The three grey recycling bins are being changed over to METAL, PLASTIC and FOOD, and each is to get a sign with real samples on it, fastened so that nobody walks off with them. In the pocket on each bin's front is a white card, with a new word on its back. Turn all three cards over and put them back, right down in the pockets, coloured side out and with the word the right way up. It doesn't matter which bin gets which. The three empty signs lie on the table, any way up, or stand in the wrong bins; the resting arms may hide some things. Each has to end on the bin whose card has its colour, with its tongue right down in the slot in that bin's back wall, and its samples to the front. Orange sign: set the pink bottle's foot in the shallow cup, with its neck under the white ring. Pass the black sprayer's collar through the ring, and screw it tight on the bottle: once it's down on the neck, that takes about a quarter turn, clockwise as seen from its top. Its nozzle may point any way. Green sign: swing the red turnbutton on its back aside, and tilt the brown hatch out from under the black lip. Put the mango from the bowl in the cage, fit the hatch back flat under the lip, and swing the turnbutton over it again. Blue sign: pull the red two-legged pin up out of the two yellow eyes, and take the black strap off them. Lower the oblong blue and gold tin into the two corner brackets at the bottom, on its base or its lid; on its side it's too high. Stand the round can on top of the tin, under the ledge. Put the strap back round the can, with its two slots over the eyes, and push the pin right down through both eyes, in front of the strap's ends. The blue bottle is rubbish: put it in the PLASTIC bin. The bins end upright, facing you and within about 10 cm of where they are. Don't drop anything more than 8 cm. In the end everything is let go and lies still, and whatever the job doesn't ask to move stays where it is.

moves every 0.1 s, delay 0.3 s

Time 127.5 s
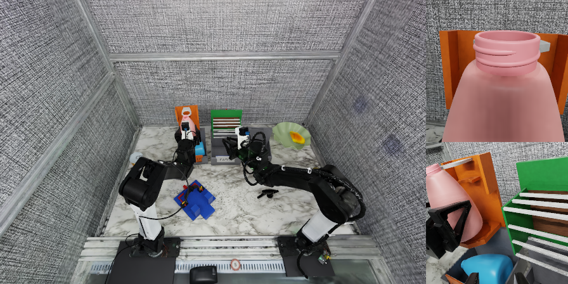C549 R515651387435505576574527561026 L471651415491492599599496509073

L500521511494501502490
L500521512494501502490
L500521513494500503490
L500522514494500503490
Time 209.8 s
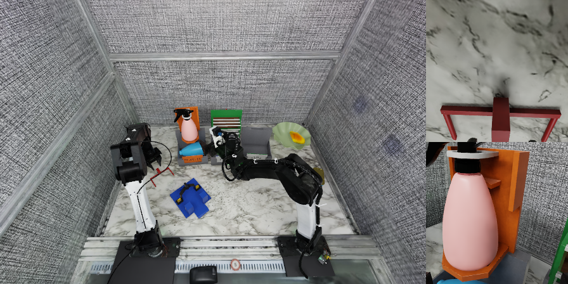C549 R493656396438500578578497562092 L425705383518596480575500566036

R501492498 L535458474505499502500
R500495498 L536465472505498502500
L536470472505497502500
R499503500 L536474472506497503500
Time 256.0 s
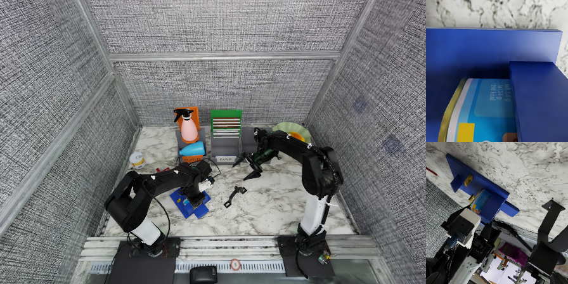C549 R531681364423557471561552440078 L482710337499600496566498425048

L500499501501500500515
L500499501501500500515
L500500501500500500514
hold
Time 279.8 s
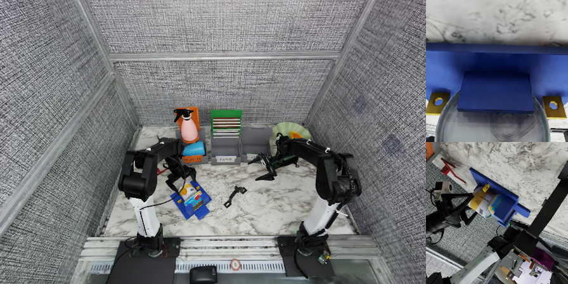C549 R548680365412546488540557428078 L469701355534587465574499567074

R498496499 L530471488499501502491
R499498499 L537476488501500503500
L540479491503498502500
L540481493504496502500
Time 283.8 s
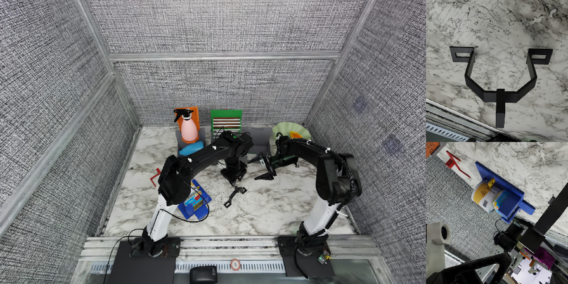C549 R547679365411543488538560430078 L528687349520596479574499567037

L505511501
L505508502
L504507501
L503508500
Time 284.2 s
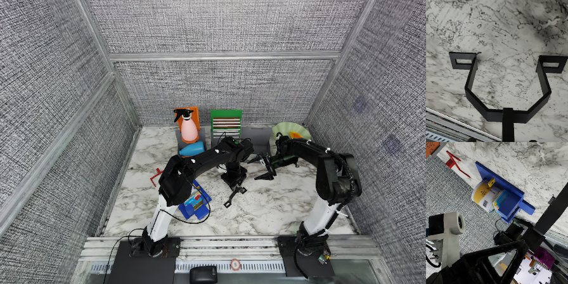C549 R547679365411543488538560430078 L528693347519596479574501567037

L503509499
L503509500
L503507500
L502505500
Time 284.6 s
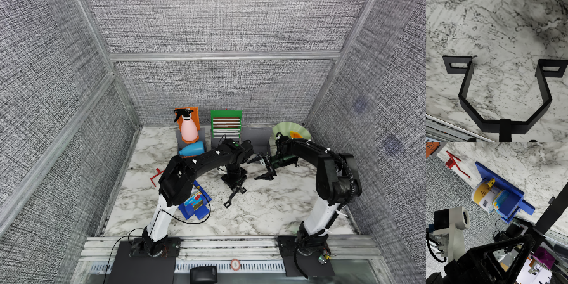C549 R547679365411543488538560430078 L529695347519596479574500567037

L502503501
L501502501
hold
hold
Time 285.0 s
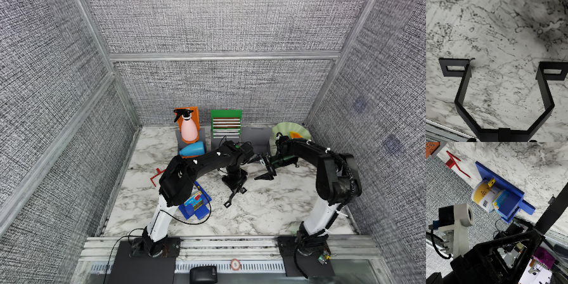C549 R547679365411543488538560430078 L529697347519596479574499567037

hold
hold
L500498500
L500498500
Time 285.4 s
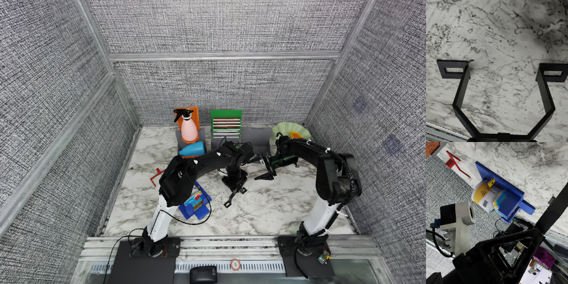C549 R547679365411543488538560430078 L529698347520596480574499567037

L500497500
L500497500
L500497500
L500498500
L500498500
L500498500
L500498500
hold
L500499500500500501464
L500499500500500501464
L500500500500501501485
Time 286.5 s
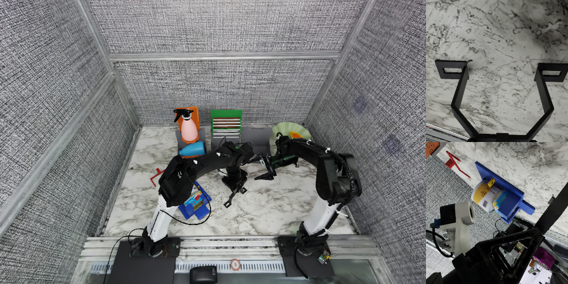C549 R547679365411543488538560430078 L529697347520596480574498567026

L500500500500501501494
L501499500500501500494
L501499500500501500494
hold
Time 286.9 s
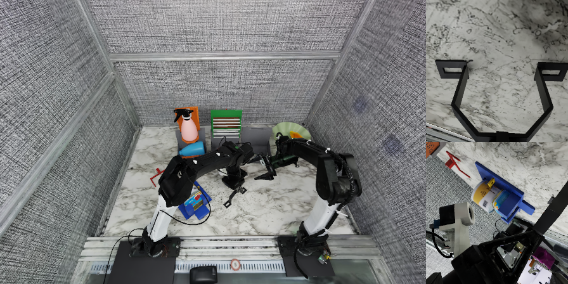C549 R547679365411543488538560430078 L529697347520596480574499567007

hold
hold
L500502500
L500502500
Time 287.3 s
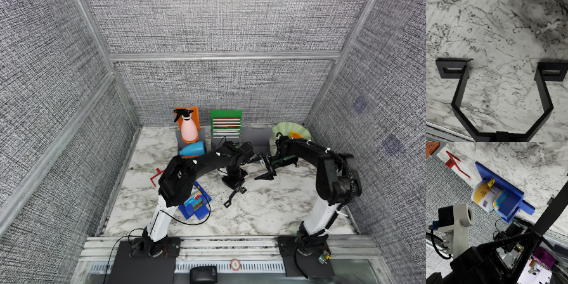C549 R547679365411543488538560430078 L529696347520596480574498567007

L500502500
L500502500
L500502500
L500502500
L500502500
L500502500
L500502500
L500502500
L500502500
L500502500
L500502500
L500502500
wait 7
L500490500
L499479500
L497467499
L493459499500499501494
R492503495502498498500 L479461495501499503494
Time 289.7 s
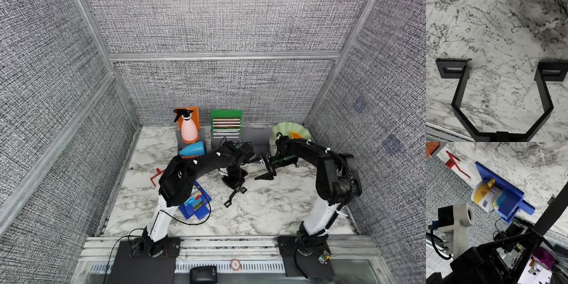C549 R547679365411543488538560430078 L530696347520596480575498567007

R484507490504495496500 L467462493502500505494
R478509486506493495500 L458462490504500506494
R477508488509493495500 L451462492506500505494
R479508492510495495500 L446468492507499505494
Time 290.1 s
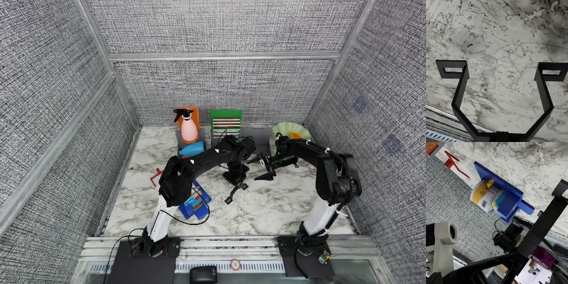C549 R545680363412545486541559430078 L528687347518596481575499566007

R480508494511495495500 L444475493508500506494
R486505499509497497500 L458482496506500505494
R492502504507499498500 L460483497507500505494
R498499507506501500500 L458483497507500505494
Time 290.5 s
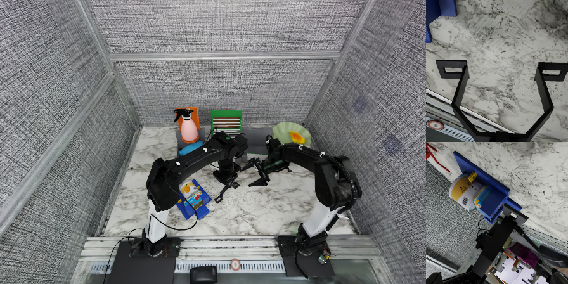C549 R536684355416551479551559438078 L513678344513598486575499566007

R500498507505501500500 L449482495508500506494
R500497505504501500500 L459481497507500504494
R500497505504500501500 L458481496507500504494
R500496505504500501500 L457484495507501505494
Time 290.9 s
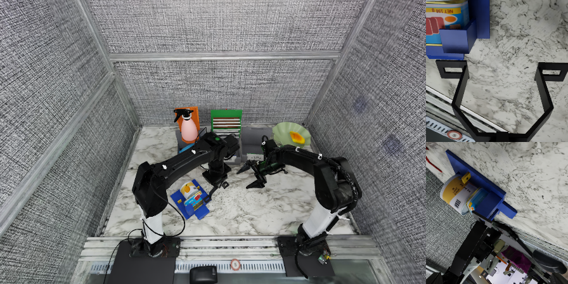C549 R535685356417552480552560439078 L502676343508599491575500566007

R500497504503500501500 L457486494506501505494
R500497503 L457484494507501505494
R500498502 L458484495507501505494
L460489495506500505494
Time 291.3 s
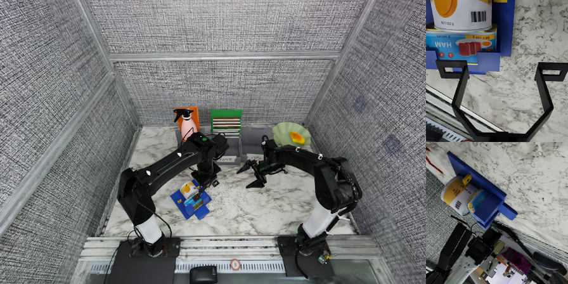C549 R535684356417553481552561440078 L492673342505600496575499566007

L462492496506500505494
L473502498504500504494
L481510500503501503494
L488515503503501501494
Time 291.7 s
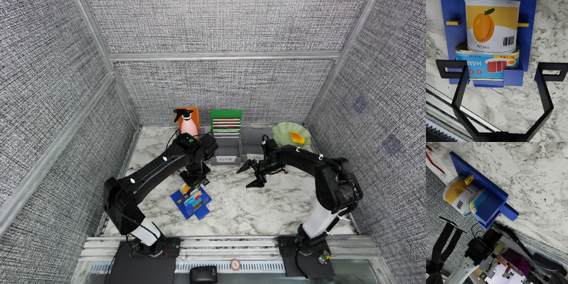C549 R535684356417553481552561441078 L481670341501600501575498566007

L492517506504500500494
L494515508505500498494
L495514509506500498494
L495512510506500498494
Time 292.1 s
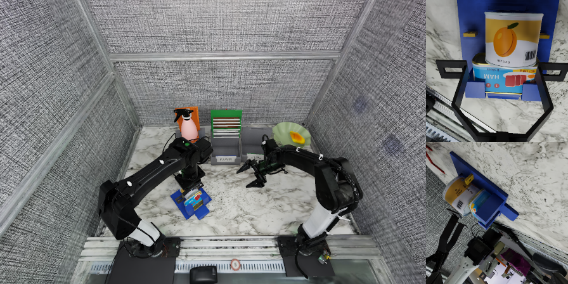C549 R535684356417553481552562441078 L478677340498600499576503565007

L494511508505499498494
L493509506504499499494
L492506504503499500494
L494508505
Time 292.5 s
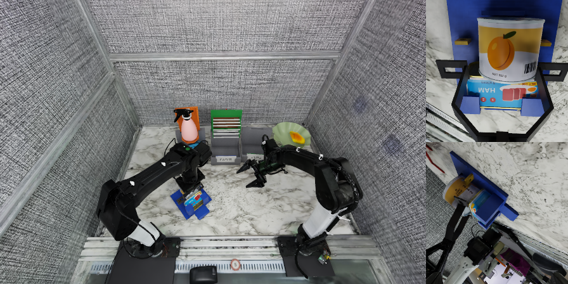C549 R535684356417553481552562441078 L478682342500600501576499565007

L493506503
L493507503
L493508503
L493508503
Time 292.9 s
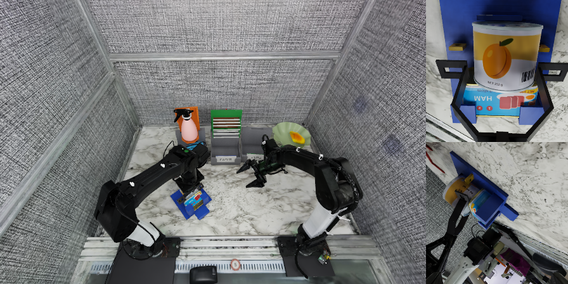C549 R534684357417552482552562441078 L478685343501600503576497565007

L493505503
L493502502
L494500502
L494499501
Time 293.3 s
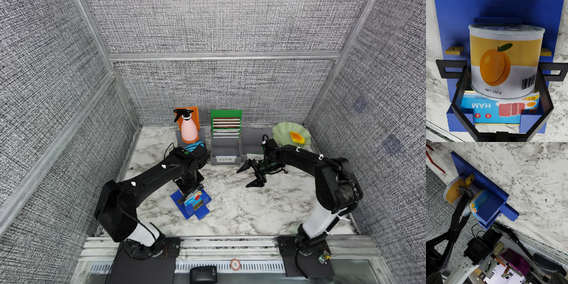C549 R534684357417552482552562441078 L477687343501600503576497565007

L494499501
L494499502
L494499501
L495499500
L497499499
L498498499
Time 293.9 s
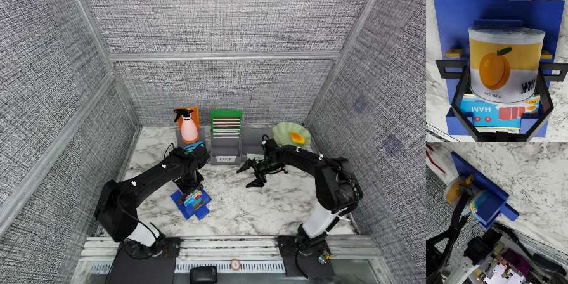C549 R534684357417552482552562441078 L477687344501600503576497565007

L499498499
L499498499
L500498499
hold
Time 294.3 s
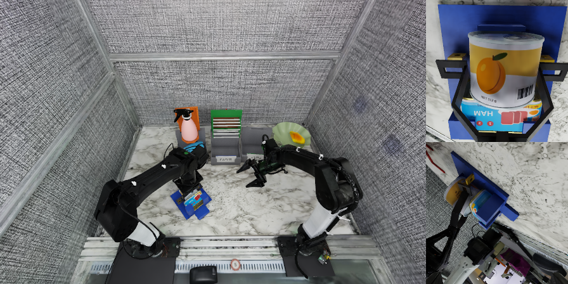C549 R534684357417552482552562441078 L476687344499600504576498565007

hold
hold
hold
hold
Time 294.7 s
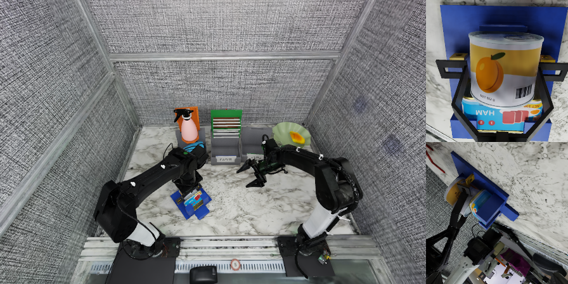C549 R534684357417552482552562441078 L475687343499600504576498565007

hold
L501502501
L500505502
L499507502
L499509503499500499494
L500508503
L501509502
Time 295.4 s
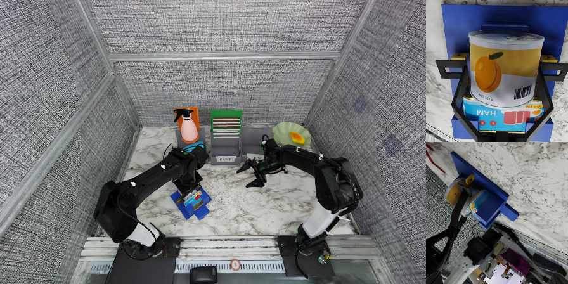C549 R534684357417552482552562441078 L475688343499600504576498565007

L502510500
L502511500
L502509500
L502507501
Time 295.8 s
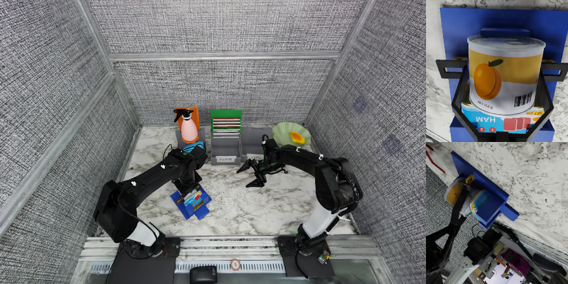C549 R534684357417552482552562441078 L475689344499600504575498566007

L500505503
L499505504
L498504506
L497504506
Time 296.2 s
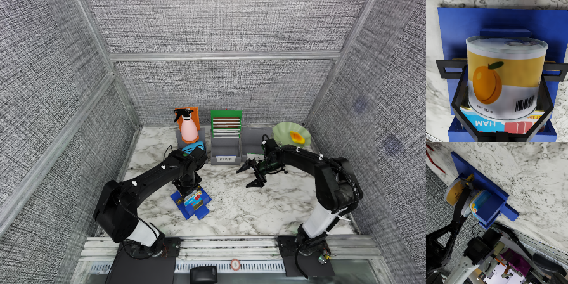C549 R534684357417552482552562441078 L474690344500600504575498566007

L497504506
L497504507
L496504508
L495503509
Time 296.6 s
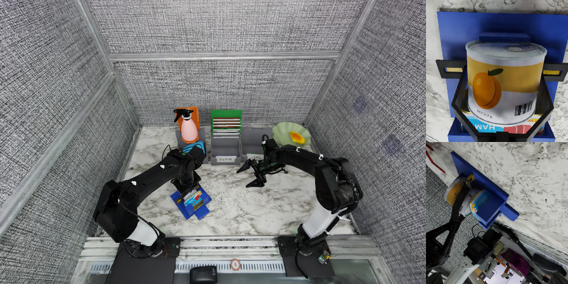C549 R534684357417552482552562442078 L474690345501600503575497566007

L496503509
L496502509501500503494
L497504508501500503494
L498506507501500503494
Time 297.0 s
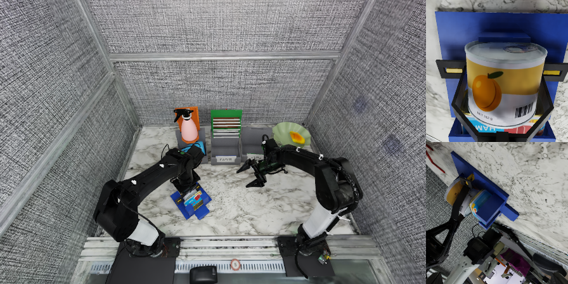C549 R534684357417552482552562442078 L473691345503600502576497565007

L498507506502500503494
L499509505502500503494
L498509506499500502494
L497508507497500500494
L496507508495500498494
L496505508494500497494
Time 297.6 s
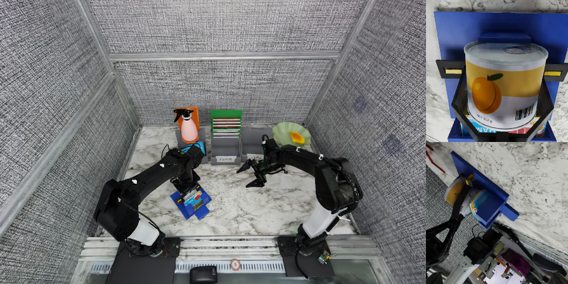C549 R534684357417552482552562442078 L473692345503600501576497565007

L497503507494500497494
L497502507494500497494
L497503507493500496494
L497504507492500495494
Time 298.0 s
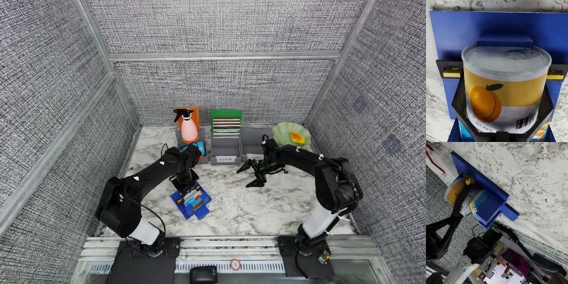C549 R534684357417552482552562442078 L473693346507600496576497565007

L497505507491501494494
L497504507491501494494
L497504506491501494494
L497504506491501494494
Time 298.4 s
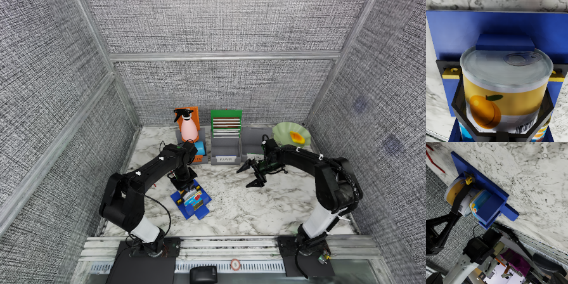C549 R534684357417552482552562442078 L472694348514598488575498566007

L498503504493501496494
L500502503495501498494
L501502502497501499494
L501502501
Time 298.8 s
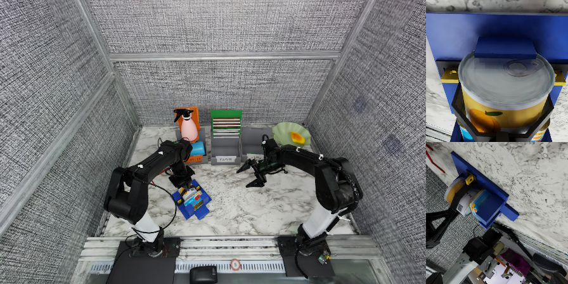C549 R534684357417552482552562442078 L471695349519596481575498566007

L501502501
L501502501
L501502501
hold
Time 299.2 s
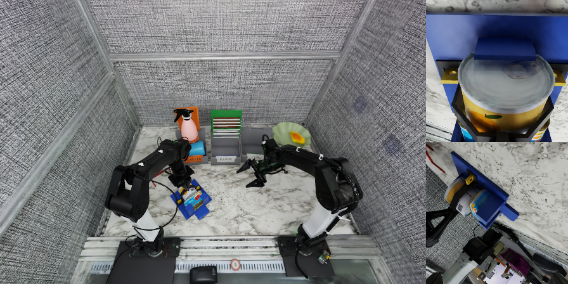C549 R534684357417552482552562442078 L471695349519596480575499566007

hold
hold
hold
L500501500500500500530
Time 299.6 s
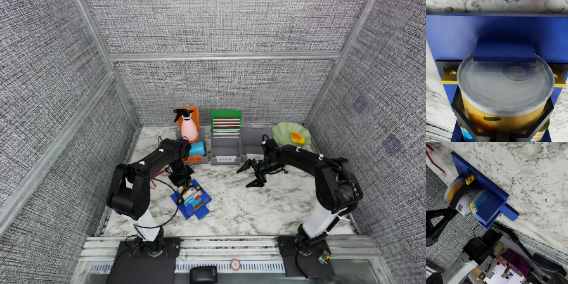C549 R534684357417552482552562442078 L471695349519596479576499565007

L500501500500500500530
L500501500500500500522
L501501502
L501501502
hold
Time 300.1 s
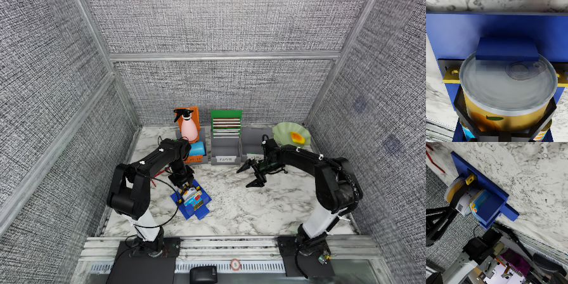C549 R534684357417552482552562442078 L470695349519596478576500565036

L499491504
L497480506
L494471508
L490465506
L479472508
L470480511497500502500
L469488510496501502500
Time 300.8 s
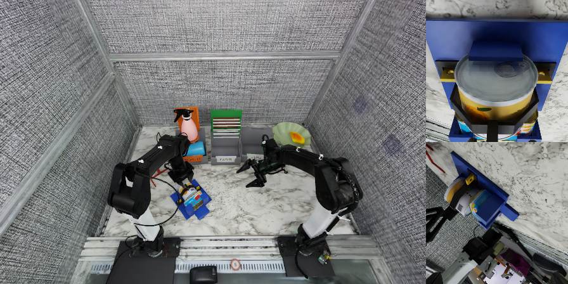C549 R534684357417552482552562442078 L469688354521596482575496566036

L469497511497502502500
L469504513498503501500
L469508514499503501500
L468510518499503501500
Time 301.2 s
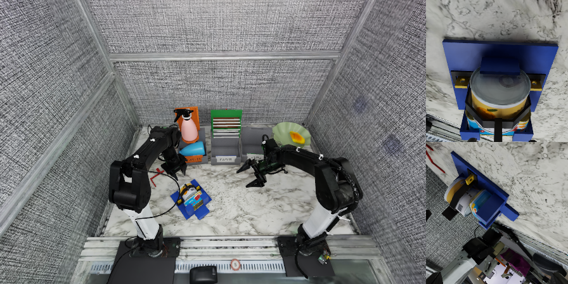C549 R534684357417552482552562442078 L460686360521596481574498568036

L468510521501503501500
L470508523502503500500
L469509524502503501500
L468510525502503501500
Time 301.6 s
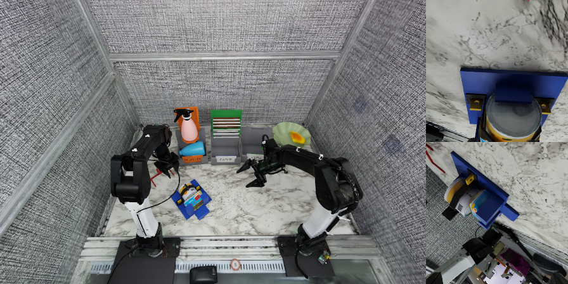C549 R534684357417552482552562442078 L451691365520596478573500568036

L470510524502503501500
L468511523502503501500
L469510523502503501500
L471508522502503501500
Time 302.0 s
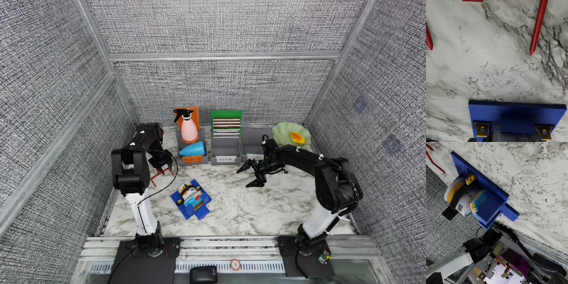C549 R534684357417552482552562442078 L440696374520596479573499568036

L479504515
L483503512
L486501510
L485502510
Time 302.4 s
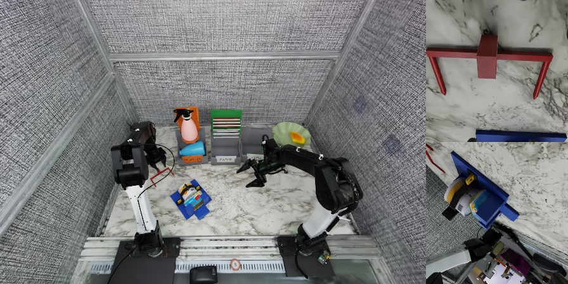C549 R534684357417552482552562442078 L431700381520596480574498567036

L486502506
L488500504
L491499502
L492498502
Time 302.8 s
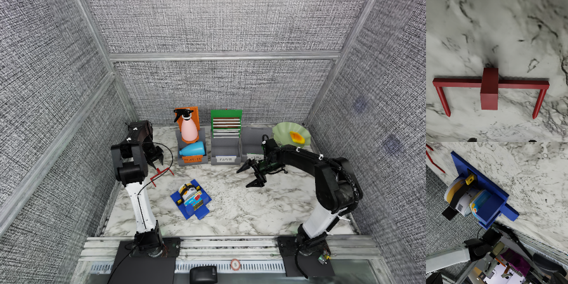C549 R534684357417552482552562442078 L427703385520596482575497566036

L493498500
L492498501
L493498499
L495497498
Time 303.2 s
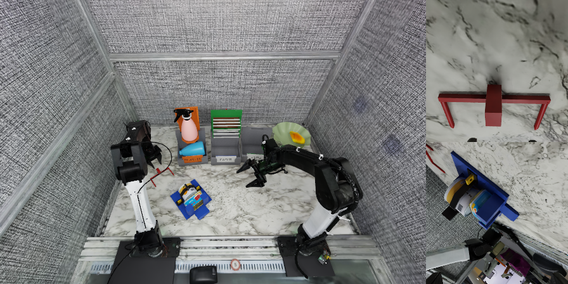C549 R534684357417552482552562442078 L425704387519596482575497566036

L498496496
L499495496
L499495496
L499496496
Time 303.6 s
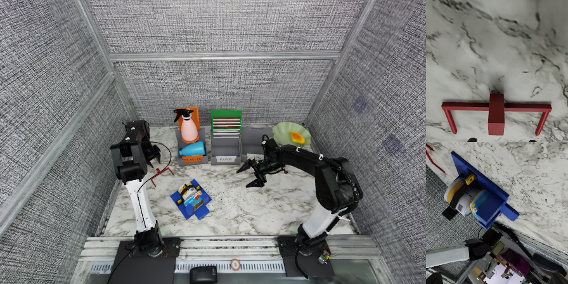C549 R534684357417552482552562442078 L424704388519596482575497566036

L499496497
L499498497
L499498498
L500500499
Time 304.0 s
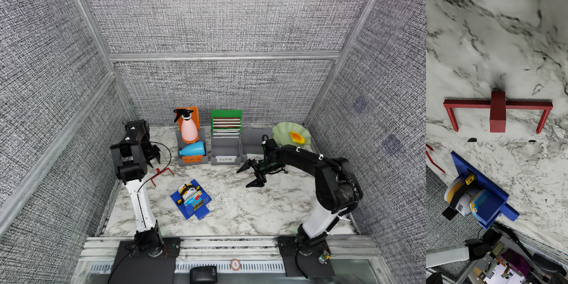C549 R534684357417552482552562442078 L423703387519596481575498566036

hold
hold
hold
L502508499
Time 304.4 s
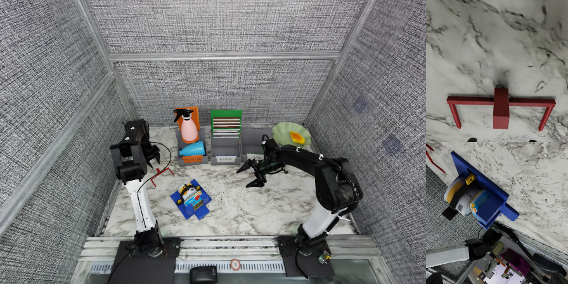C549 R534684357417552482552562442078 L423704386519596480575499566036

L503516497
L503516497
L504517499
L503515502
L504515502
L503511502
L503508504503500500500
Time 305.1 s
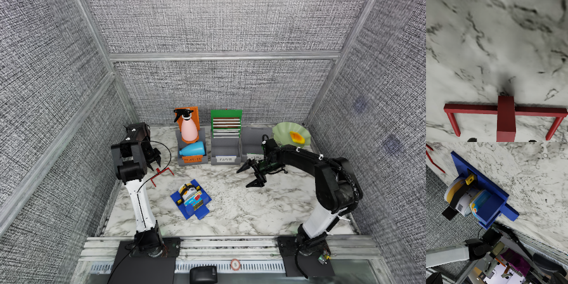C549 R534684357417552482552562442078 L424709385520596478575500566036

L503508503
L504509501
L505511500
L505511500
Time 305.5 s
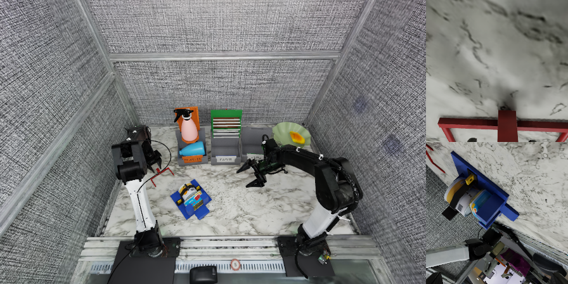C549 R534684357417552482552562442078 L424712384520596479575499566036

L505509501
L504506502
L504503503
L504502503
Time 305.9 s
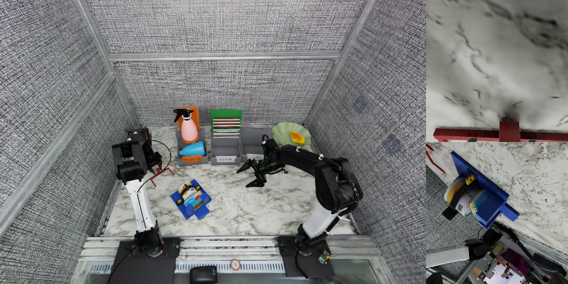C549 R534684357417552482552562442078 L424715383520596478575499566036

L504502502
L504501501
L503500501
L502499501
